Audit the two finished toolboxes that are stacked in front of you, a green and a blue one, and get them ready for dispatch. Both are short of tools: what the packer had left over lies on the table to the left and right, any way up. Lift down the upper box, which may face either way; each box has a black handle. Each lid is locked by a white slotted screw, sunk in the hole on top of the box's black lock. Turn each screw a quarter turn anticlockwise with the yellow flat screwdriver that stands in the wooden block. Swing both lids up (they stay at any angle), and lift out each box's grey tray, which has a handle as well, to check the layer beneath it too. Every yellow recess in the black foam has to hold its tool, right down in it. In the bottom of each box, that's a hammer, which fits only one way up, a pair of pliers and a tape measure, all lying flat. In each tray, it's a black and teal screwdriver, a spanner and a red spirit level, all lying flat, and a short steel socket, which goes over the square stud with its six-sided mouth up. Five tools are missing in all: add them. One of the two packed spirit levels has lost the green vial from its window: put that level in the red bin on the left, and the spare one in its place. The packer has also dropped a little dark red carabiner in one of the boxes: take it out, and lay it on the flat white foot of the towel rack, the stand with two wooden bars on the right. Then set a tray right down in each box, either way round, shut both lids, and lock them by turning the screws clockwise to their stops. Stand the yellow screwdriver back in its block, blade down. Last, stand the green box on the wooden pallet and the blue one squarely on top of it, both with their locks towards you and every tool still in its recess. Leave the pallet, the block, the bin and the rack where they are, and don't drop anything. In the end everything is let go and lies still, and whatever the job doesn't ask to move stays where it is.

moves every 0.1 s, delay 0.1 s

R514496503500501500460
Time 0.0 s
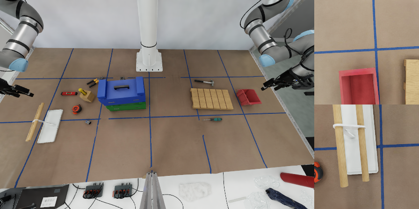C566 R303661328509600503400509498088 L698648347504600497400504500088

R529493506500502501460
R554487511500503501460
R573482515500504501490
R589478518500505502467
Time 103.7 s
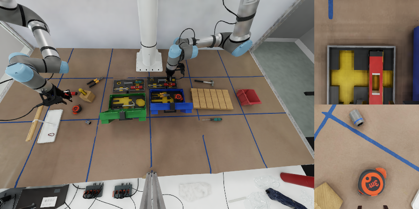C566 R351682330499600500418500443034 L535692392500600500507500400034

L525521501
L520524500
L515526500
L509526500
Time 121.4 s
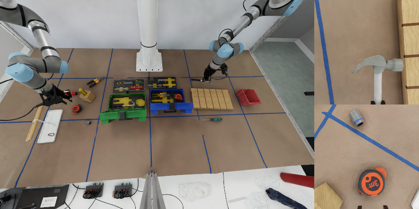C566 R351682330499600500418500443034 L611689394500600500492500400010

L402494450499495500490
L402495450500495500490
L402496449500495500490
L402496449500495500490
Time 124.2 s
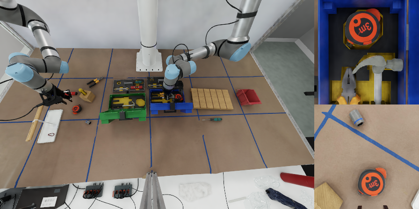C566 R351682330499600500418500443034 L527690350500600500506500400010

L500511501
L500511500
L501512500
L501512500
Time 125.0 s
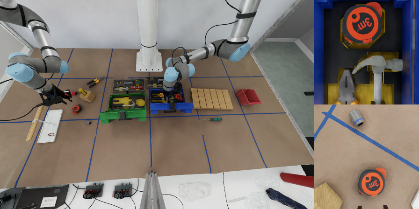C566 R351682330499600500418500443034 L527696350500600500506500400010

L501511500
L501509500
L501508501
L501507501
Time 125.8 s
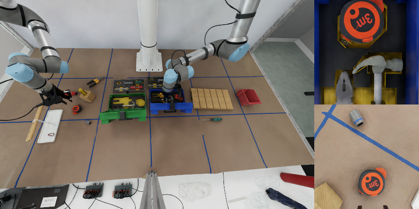C566 R351682330499600500418500443034 L527700350500600500506500400010

L501504500
L501504500
L501503500
L501503500
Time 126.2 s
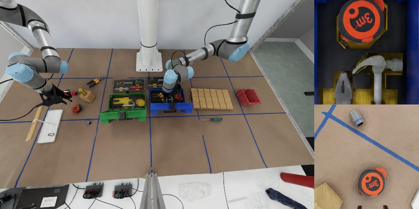C566 R351682330499600500418500443034 L527701350500600500506500400010

L501503500
L500503500
L500502500
hold
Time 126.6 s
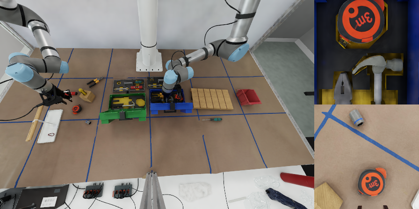C566 R351682330499600500418500443034 L527701350500600500506500400010

hold
hold
hold
R501509499500502500540 L501500500500501500514
R502518497500504500540 L501500500500501500506
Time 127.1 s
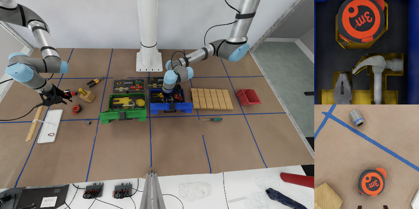C566 R351682330499600500418500443034 L527701350500600500506500400010

R503531495500507500540 L501490500500501500506
R504540493500509500540 L501480500500501500507
R504540493500509500537 L501464500
R504537494500509500521 L501452500
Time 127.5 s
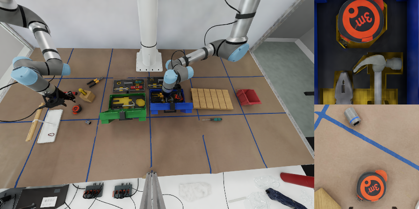C566 R352688329499600500415500447066 L527700350500600500505500400018

R503527495500506500507 L508444497
R502517497500504500507 L514441494
R501510498 L532441489
R501505499 L549443485
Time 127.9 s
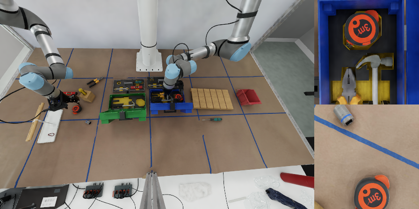C566 R353695328499600500412500453080 L528686349500600500505500400016

R501503499 L570454486
L587465487
L598477488500499500500
L604486489
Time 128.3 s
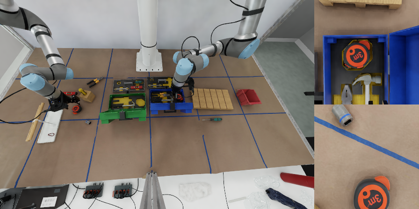C566 R353696328499600500412500453080 L543676346500600500505500400016

L605492482
L605495474
L601497462
L597498451
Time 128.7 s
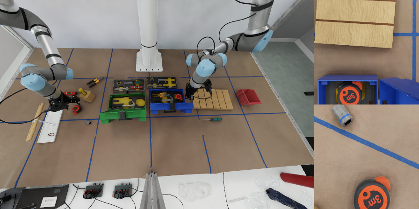C566 R353696327499600500412500453080 L567674342500600500505500400016

L593500442
L590500436
L588506434500499500500
L587512434
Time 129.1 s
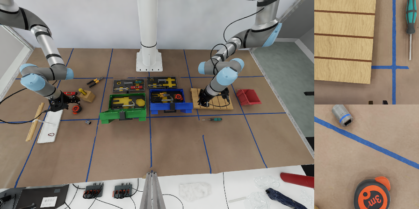C566 R353696327499600500412500453080 L590674329500600500505500400016

L580527442
L574541451
L559546464
L546547475
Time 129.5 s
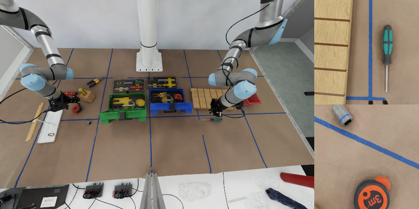C566 R353696328499600500412500453080 L609679315500600500506500400016

L530540485
L518533491
L510522495
L504514498
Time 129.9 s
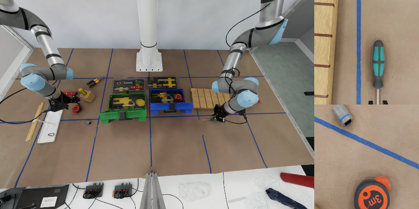C566 R353696328499600500412500453080 L618689310500600500506500400016

L502508499
L501504500
L500502500
hold
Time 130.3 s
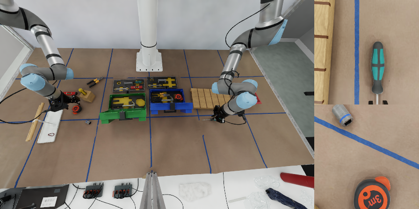C566 R353696328499600500412500453080 L619692310500600500506500400016

hold
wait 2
R502506495 L513507500500500500527
R505512490 L527513499500500500527
R505517490 L537520499500500500527
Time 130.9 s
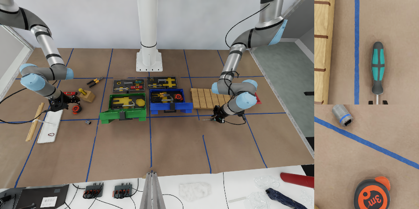C566 R353696327499600500412500453080 L619693310500600500506500400016

R505521492 L544524499500501500527
R503522495 L536524499500501500518
R502522498 L527524500
R501517499 L517523500
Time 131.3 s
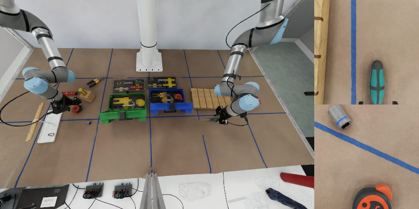C566 R354700325500600500412500453080 L628698310500600500505500400043

R501512500 L510522500
R501507500 L505517501
R501504500 L502511500
R501503500 L501506500
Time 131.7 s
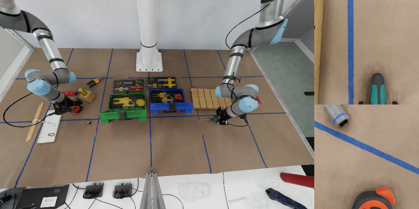C566 R354704325500600500412500453080 L631704310500600500505500400043

L501503500
hold
hold
hold
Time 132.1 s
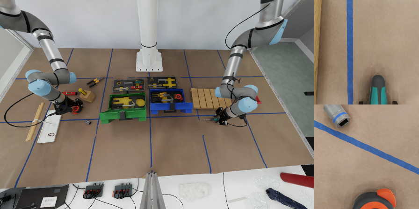C566 R354704325499600500412500453080 L631704310500600500505500400043

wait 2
R499499500500499500460 L500500500500500500460
R499499500500499500460 L500500500500500500460
R499499500500499500460 L500500500500500500460
hold
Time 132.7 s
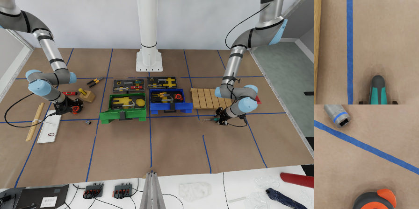C566 R354704325499600500412500453076 L631704310500600500505500400039

R500499500500500500460 L500500500500500500465
R500499500500500500460 L500500500500500500475
R500499500500500499460 L500500500500500500475
R500500500500500499460 L500500500500500500475
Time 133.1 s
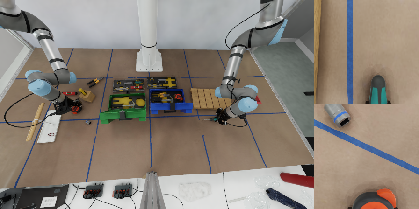C566 R354704325499600500412500452062 L631704310500600500505500400025

hold
hold
hold
hold
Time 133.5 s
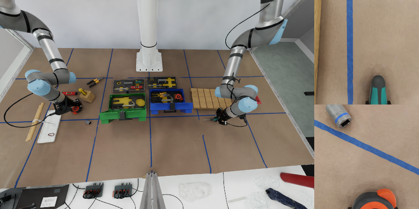C566 R354704325500600500412500452062 L631704310500600500505500400025

R500491500 L500489500
R500480500 L500478500
R506469501500498501490 L496464505
R514461502500495501490 L493453509
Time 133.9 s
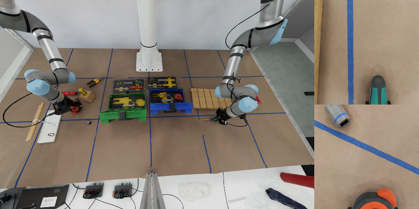C566 R354702325500600500412500452062 L631703310500600500505500400025

R533456505500489500490 L481443522
R550452507500483500490 L471436533
R571459510500478500490 L457443548
R588467513499474500490 L446452561
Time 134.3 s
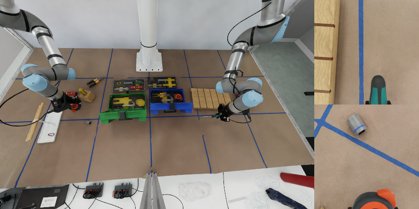C566 R360693326500600500416500446062 L627690314500600500505500400025

R599478515499472500490 L437467571
R605487516500471500490 L431480577
R609492517500471500490 L429488580
R610496517500470500490 L427494582
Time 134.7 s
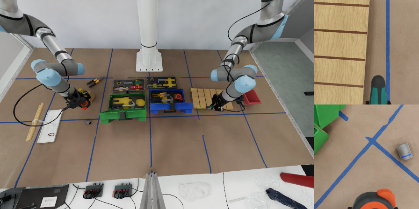C566 R382687329500600500430500429062 L612681330500600500505500400025

R611497517500470500490 L427496583
R612498518500470500490 L426498583500499500490
R612498518500470500490 L426498583
R612499518500471500490 L426498583
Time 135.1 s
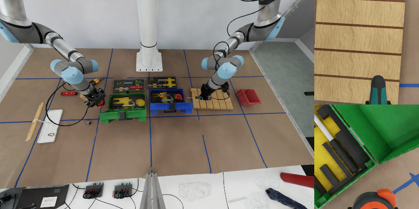C566 R409686333500600500449500414062 L594680349500600500505500400025

R612499518500471500490 L426498583
R611500518500471500490 L426498583
R611499518500471500490 L426499582
R611499518500470500490 L426499582
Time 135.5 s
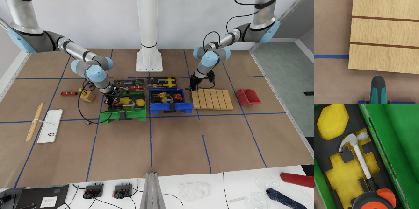C566 R435686337500600500472500404062 L576680369500600500506500400025

R608499518500471500490 L427502582
R605499517500472500490 L426505582
R589502515500476500490 L430517577
R573504512500481500490 L435528573
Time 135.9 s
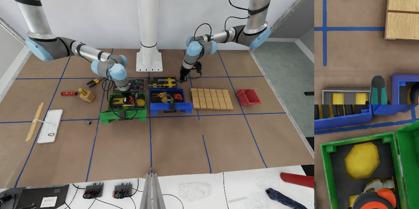C566 R461686341500600500495500400062 L558681388500600500506500400025

R549509509500487500490 L448538558
R531513506500492501490 L460543546
R517511504500495500490 L474543530
R509508503 L485539518
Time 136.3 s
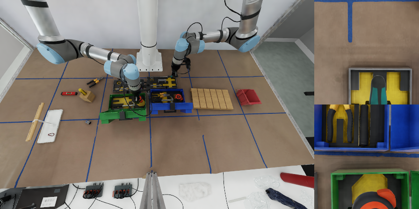C566 R474688343500600500508500400062 L544689403500600500506500400025

R505505502 L492532509
R503502502 L496526504
R503501501 L498517502
R502500501 L499511501
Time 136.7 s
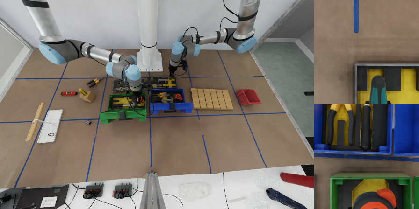C566 R476690344500600500509500400062 L541697406500600500506500400025

L500506500
L500503500
hold
hold
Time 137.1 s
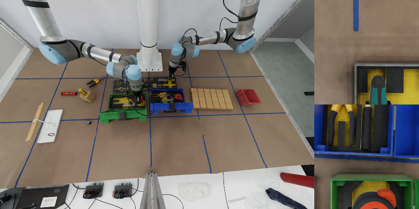C566 R476690344500600500510500400062 L541699406500600500506500400025

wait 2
R500502500 L501501500
R500504500 L501502500
R500507500 L501503500
R500510500 L501504500
R499513500 L501505500
R499515500 L501505500
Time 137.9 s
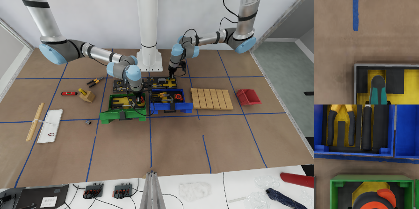C566 R476691344500600500510500401062 L541700406500600500506500400025

R499516500 L501505500
R498517500 L501505500
R498517500 L501504500
R498517500 L501504500
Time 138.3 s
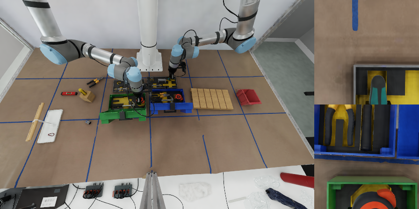C566 R477694344500600500510500401062 L541701406500600500506500400025

R498516500 L501503500
R498515500 L501503500
R498513500 L501503500
R498512500 L501503500
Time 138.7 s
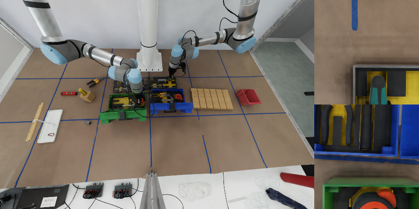C566 R477697344500600500510500401062 L541702406500600500506500400025

R499510500 L501503500
R499509500 L500503501
R499508500 L500502501
R499506500
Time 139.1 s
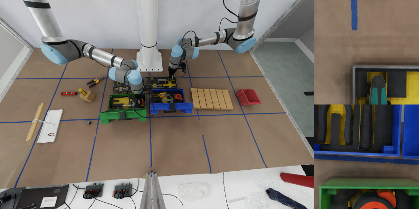C566 R476699344500600500510500401062 L541703406500600500506500400025

R499506500
R499505500
R499505500
R499505500
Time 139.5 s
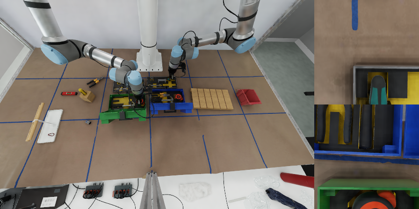C566 R476700344500600500510500401062 L541703406500600500506500400025

R499505500
R499505500
R499504500
R499503500
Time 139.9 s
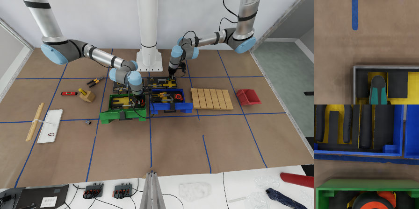C566 R476701344500600500510500401062 L541703406500600500506500400025

R499502500
R499502500
hold
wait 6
R500500500500500500514 L500500499500499500514
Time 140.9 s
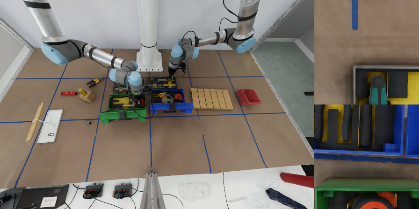C566 R476702344500600500510500400062 L541703406500600500506500400025

R500500500500500500506 L500500499500499500506
R500499500500500500506 L500500499500499500506
R500499500500500500506 L500500500500499500506
R500500500500500500506 L500500500500500500506
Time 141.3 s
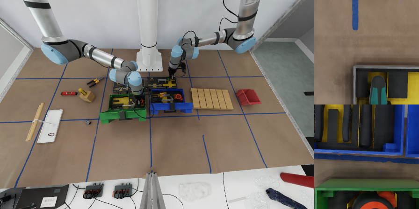C566 R476702344500600500510500400067 L541703406500600500506500400030

hold
hold
hold
hold
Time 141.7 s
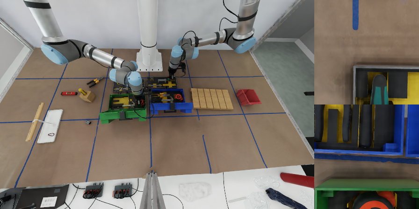C566 R476702344500600500510500400067 L541703406500600500506500400031

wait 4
R500489500 L500488500
R500479500 L500476500
R500464500 L507469498
R500452499 L515465497
R495452503500504500500 L537466492
R490455506500508500500 L557468489
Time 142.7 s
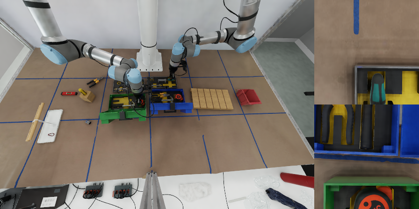C566 R476695344500600500510500400067 L543697406500600500506500400031

R473468519500522500500 L576469485
R455481530500534500500 L588469482
R437492543500548500500 L596469481
R425499552500557500500 L600468480
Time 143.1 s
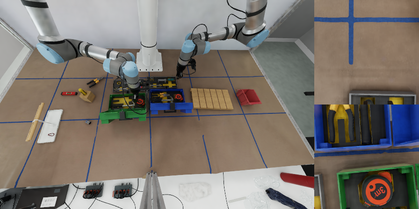C566 R471687348500600500494500400067 L559690403500600500506500400031

R418503559500563500500 L599469481
R414504561500566500500 L598469482
R412504563500568500500 L583473485
R411504563500569500500 L570477487
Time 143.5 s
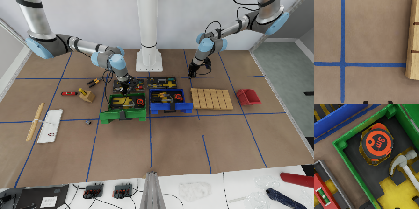C566 R451687361500600500447500415067 L583683398500600500506500400031

R411504564500569500500 L547484491
R411504564500569500500 L529490495
R411504564500569500500 L515494497
R411505563500569500500 L507497499
